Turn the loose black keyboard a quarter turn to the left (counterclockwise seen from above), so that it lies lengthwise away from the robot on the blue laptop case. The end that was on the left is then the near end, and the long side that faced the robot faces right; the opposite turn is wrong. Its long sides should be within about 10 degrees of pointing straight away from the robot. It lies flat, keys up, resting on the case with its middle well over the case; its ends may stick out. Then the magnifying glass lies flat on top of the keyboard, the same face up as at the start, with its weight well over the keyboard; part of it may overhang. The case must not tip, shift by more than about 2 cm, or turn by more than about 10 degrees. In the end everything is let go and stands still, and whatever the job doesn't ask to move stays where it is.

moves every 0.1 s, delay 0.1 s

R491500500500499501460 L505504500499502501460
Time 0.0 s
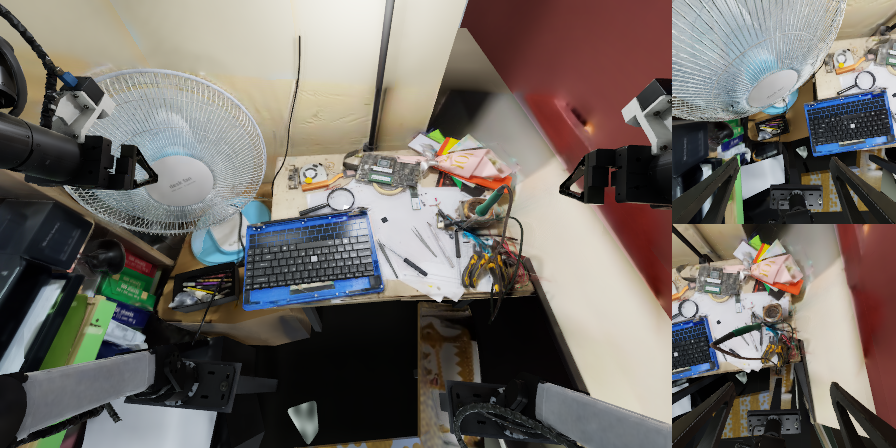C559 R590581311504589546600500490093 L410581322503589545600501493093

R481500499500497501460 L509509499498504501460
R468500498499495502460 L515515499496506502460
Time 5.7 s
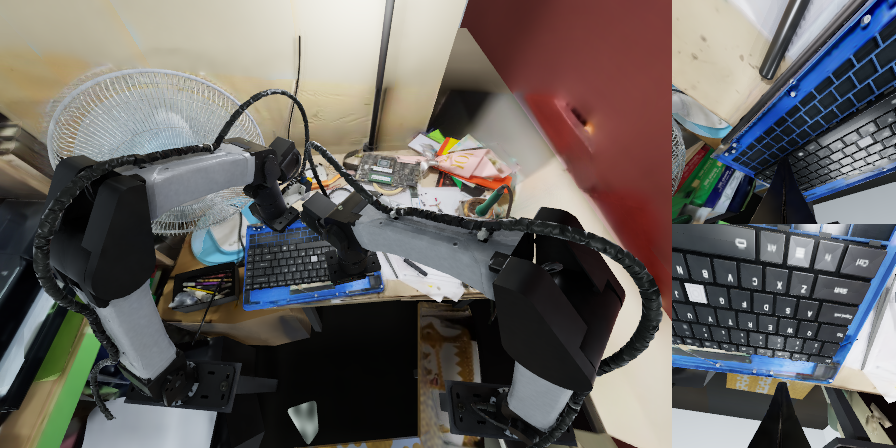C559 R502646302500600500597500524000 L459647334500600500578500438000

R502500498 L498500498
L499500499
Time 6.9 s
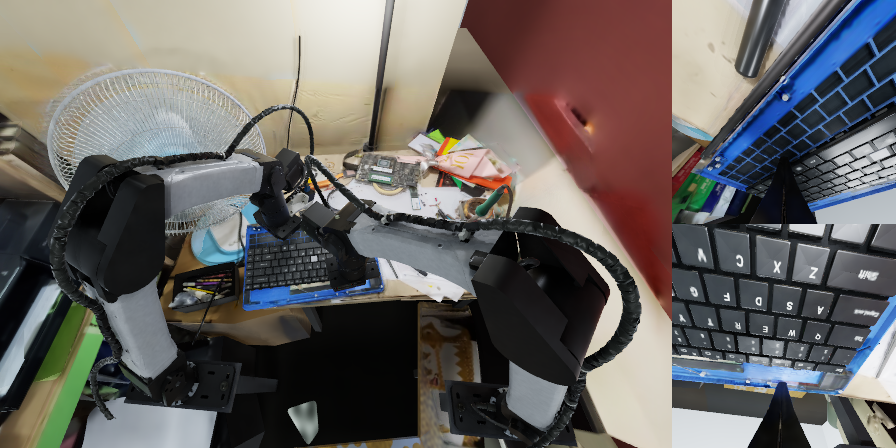C559 R502652301502600498597499524000 L459653332499600498577500436000

R499512509 L501512490
R502511512 L498511487500496500500
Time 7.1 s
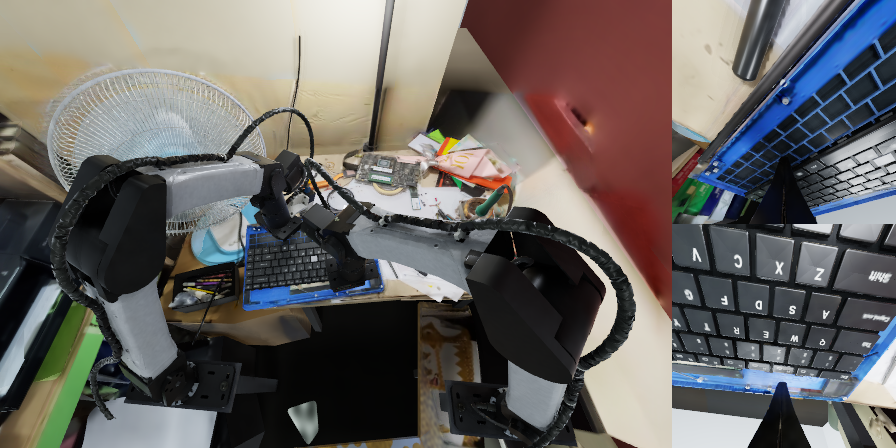C559 R502653301502600498597499524000 L459654332499600499577500436000

R504507515501498501500 L495510484499494499500
R507507520501496501500 L492509478498492499500
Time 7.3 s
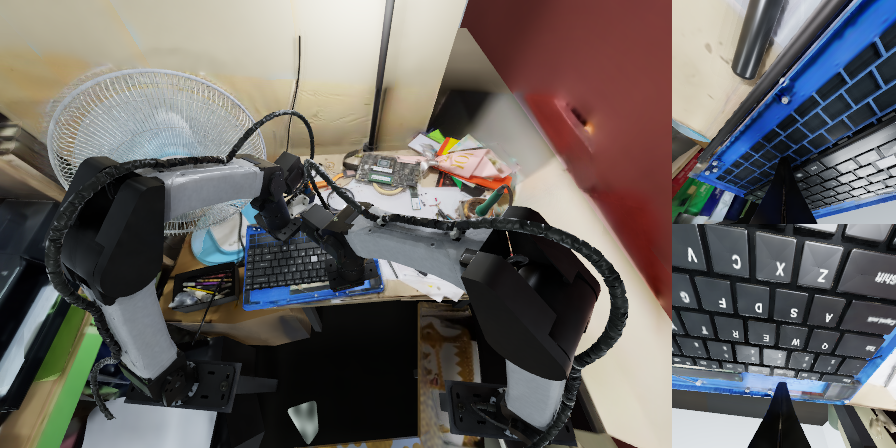C559 R502654301502600497597499524000 L459655332499600502577502437000

R509506525502495501500 L489509471496490500500
R511505528502495500500 L488509464495488501500
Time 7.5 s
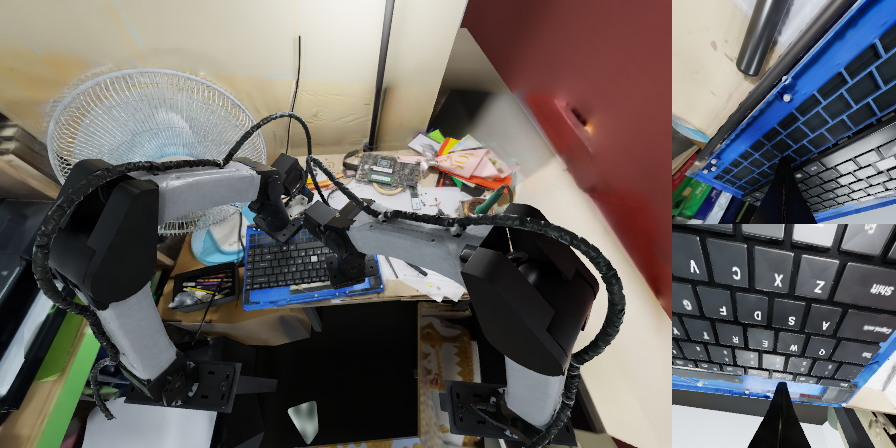C559 R502654303500600496597501525000 L459655331500600504579502439000

R512504530503494499500 L488509461494487501500
R511506531503493499500 L490509458494486501500
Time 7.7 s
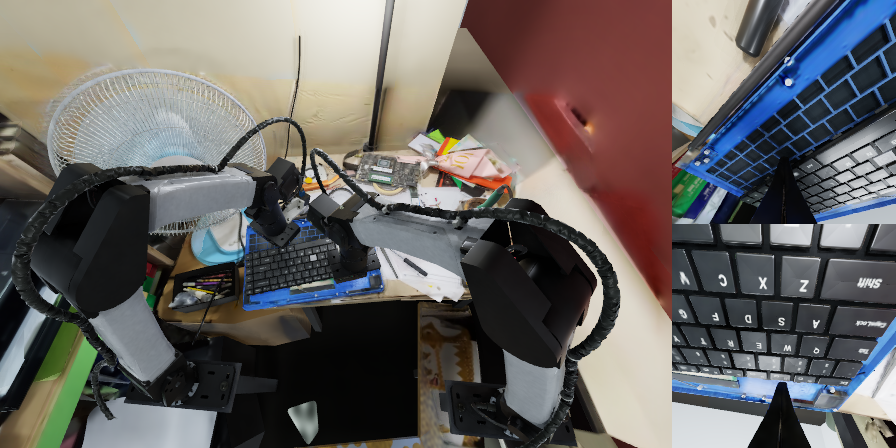C559 R503653306499600496596502526000 L458655328501600505582502443000

R510505531503493499500 L491509457493486501500
R509507531503493498500 L494509457493486501500
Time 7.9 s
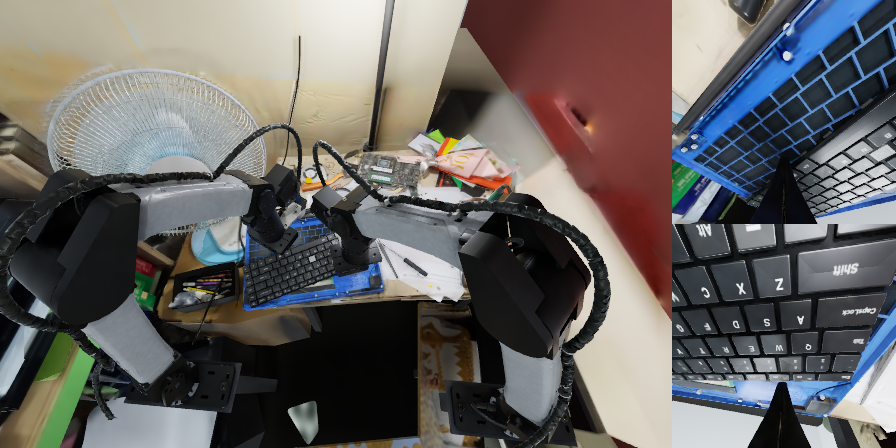C559 R503653310499600496596502528000 L457655324500600505585502447000

R507508532503493498500 L496510457493485501500
R506509531503493498500 L499509456494485500500
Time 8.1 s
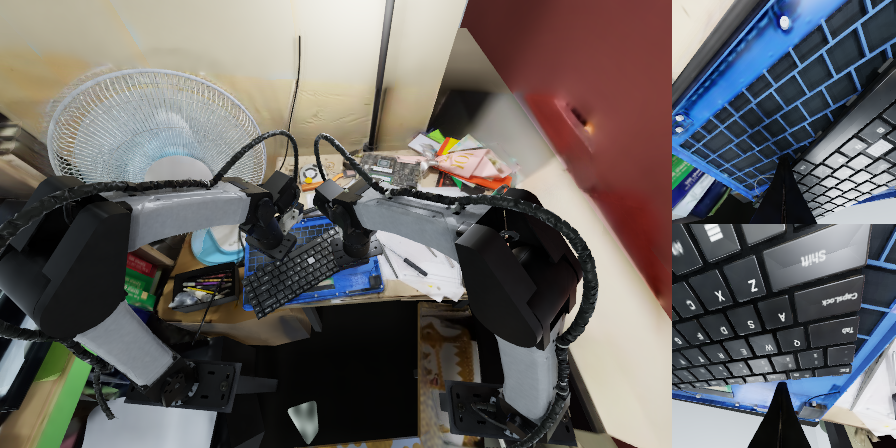C559 R504653313499600495595503530000 L457655320500600505588503452000

R505509531503493498500 L501510455493485500500
R503509531504493498500 L504509455493485500500
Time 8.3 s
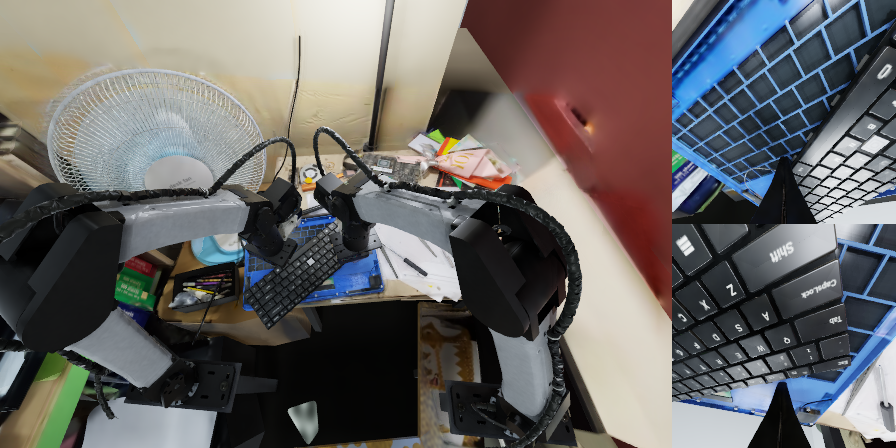C559 R504653317499600495594503533000 L457655316499600506590503457000

R501508531504493498500 L506510457493485500500
R499507530503493498500 L508509458493484499500
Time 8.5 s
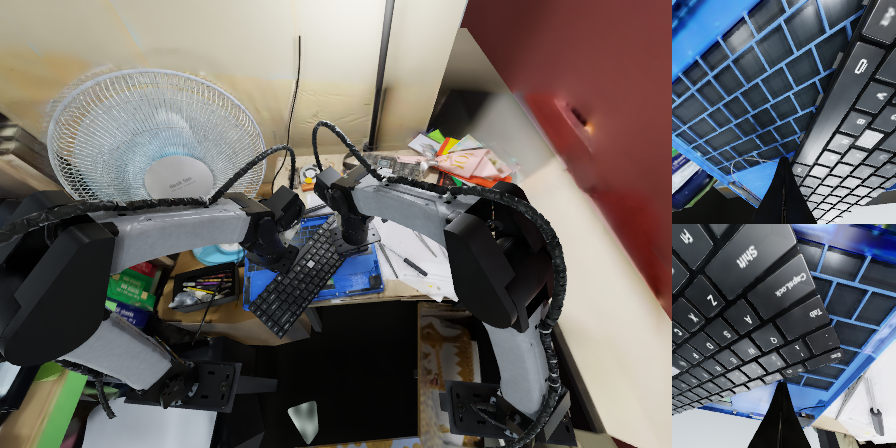C559 R503653320499600495594503535000 L459656312499600506593503462000

R498509530503493498500 L509509459492484499500
R497511526502494498500 L510508462492485498500
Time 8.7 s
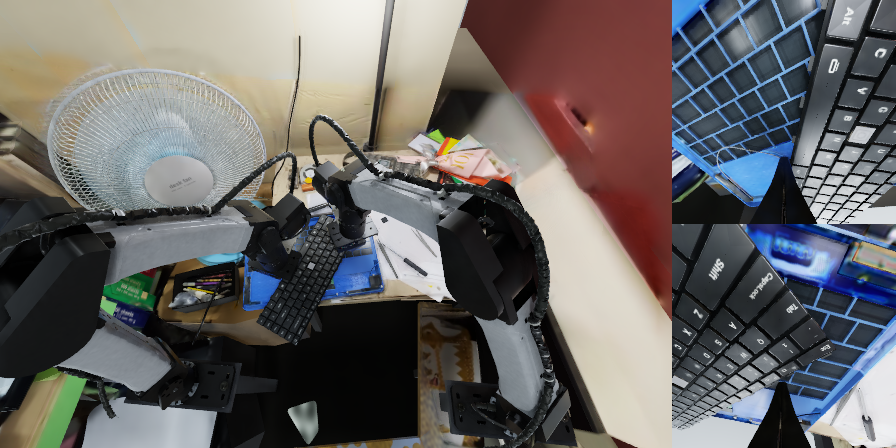C559 R502653324499600496593502538000 L460656308498600506595504468000

R498513522502494498500 L510510464492486498500
R499512517501495498500 L509507467492488498500
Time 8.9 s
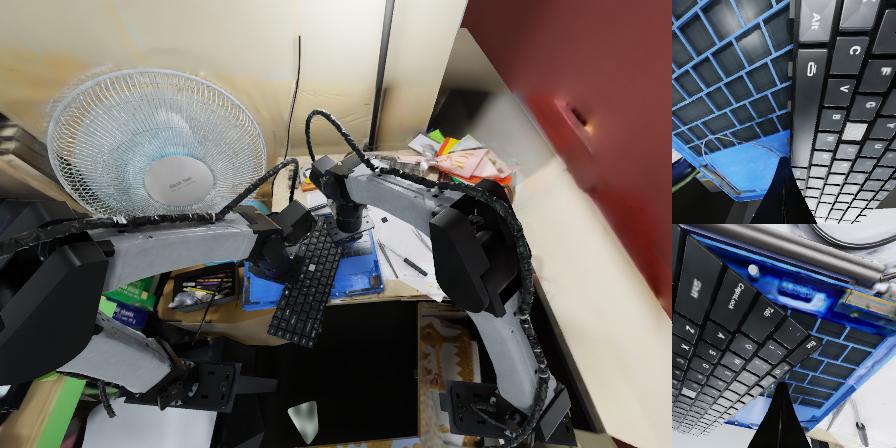C559 R500653328499600497592502540000 L462656305498600506596504473000

R499512515501495498500 L508506470492489498500
R500511513501496498500 L506505474492491498500
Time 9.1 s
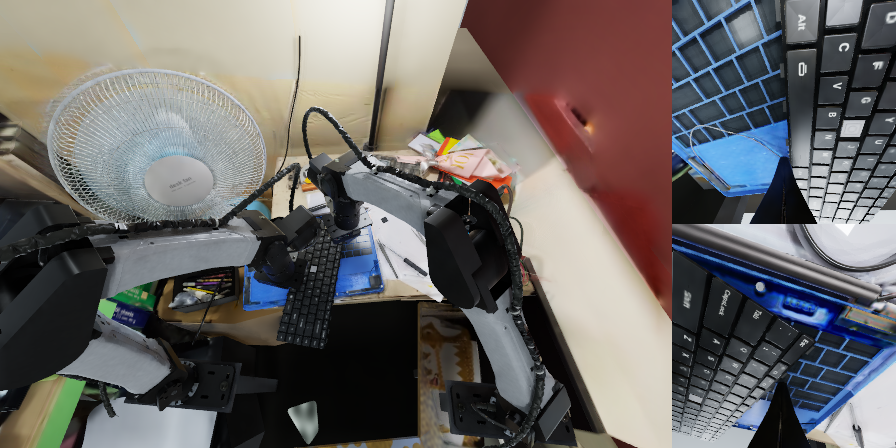C559 R499652329499600497591502541000 L464656303498600506597504478000

R502510511502497499500 L504504478493493498500
R508504508501498499500 L497499482494495498500
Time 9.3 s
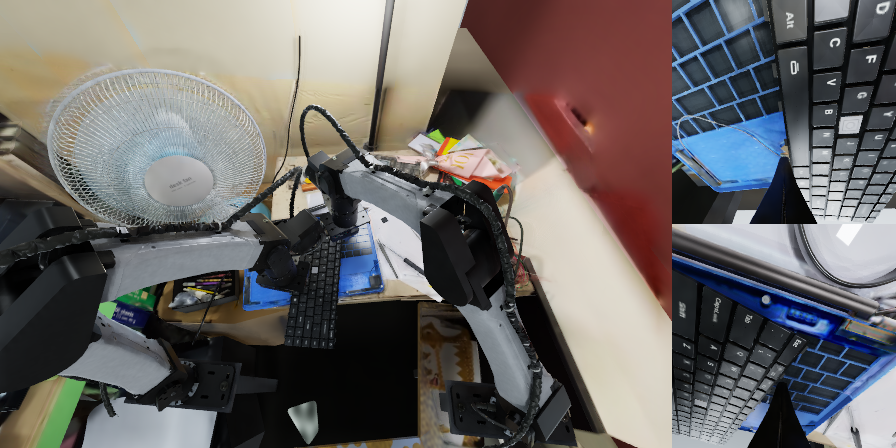C559 R498653331499600497590502543000 L465656301498600505598503481000

R513498507 L490495486495496499500
R516480507 L487479487495497499500
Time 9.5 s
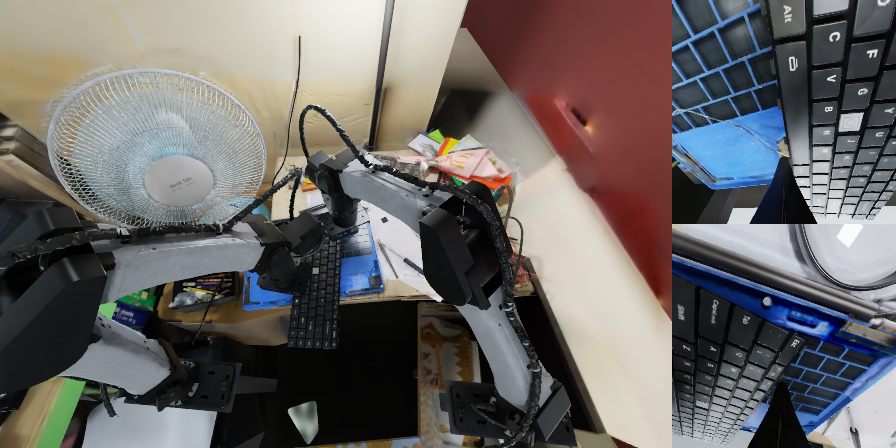C559 R498652331499600497590502543000 L466656299498600503598502482000

R518462506 L485463490496497499500
R516463505 L489466494498498499500
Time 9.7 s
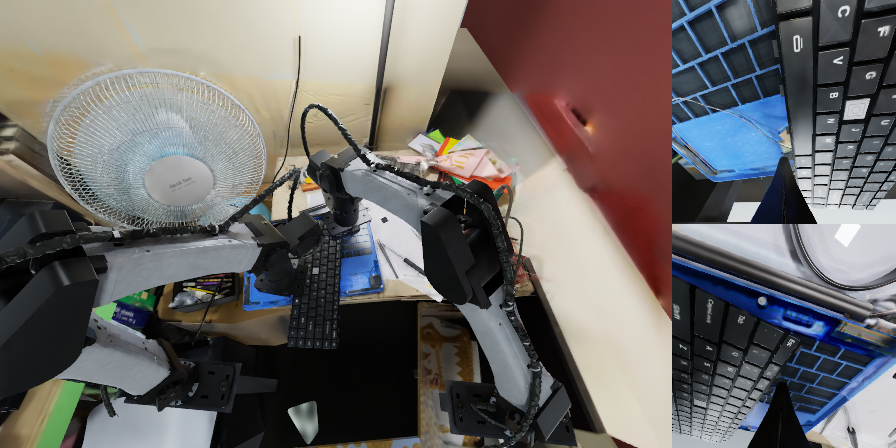C559 R500652331500600496590502543000 L464654297498600500598502482000

R510470504503498499500 L493477498
R508482501503498499500 L494494496
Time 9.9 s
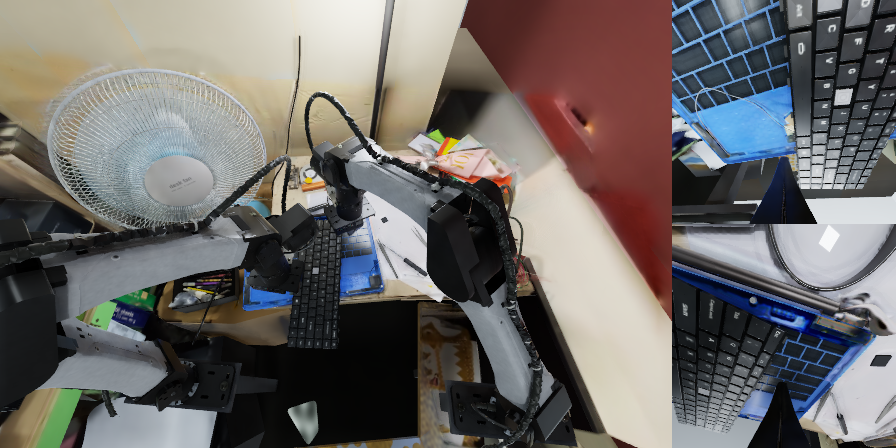C559 R501648332500600496591502542000 L464648297500600501599500483000

R507487501503498499500 L494500495
R500500500500500500500 L500500500500500500500
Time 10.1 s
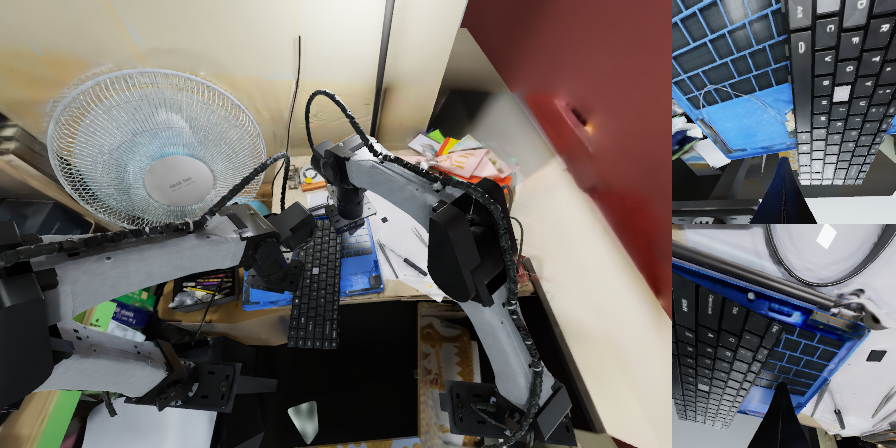C559 R502647332501600495591501542000 L463647297499600500599501483000

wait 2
R502499501
R502500501
R502499501
R502500501
hold
R507495498500500500540 L501496513500503499525
R512491495500500500540 L502493525501506499525
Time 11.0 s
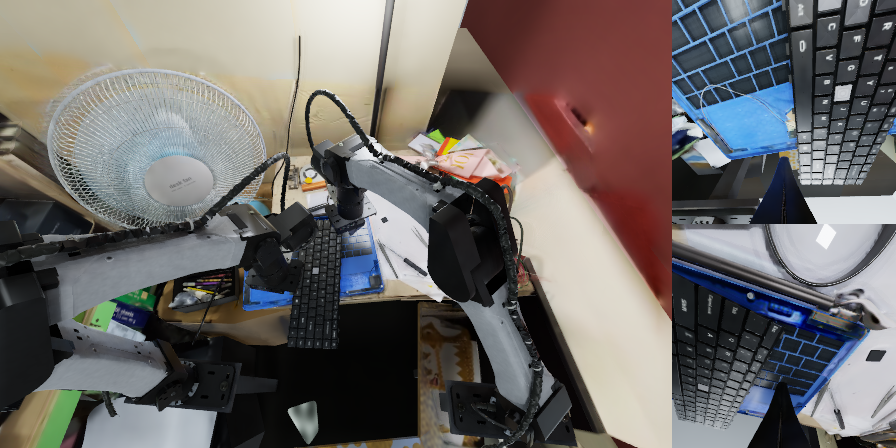C559 R502647332501600495591501542007 L463647297499600500598501482003

R517485492500500500540 L502490538501509499518
R520476493502500501540 L501490541500511499500
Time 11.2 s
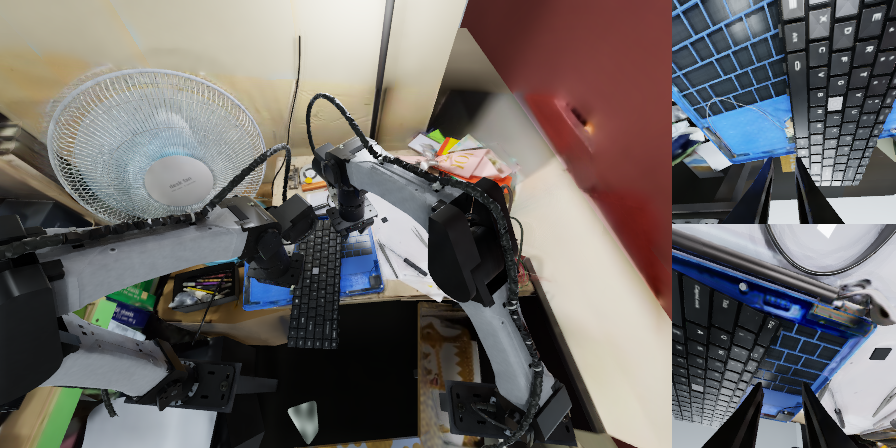C559 R504649330503600493591501542043 L464646302500600501598500480024

R518470496504499503540 L499491536499512500500
R518469494505499504528 L501494535499515500500
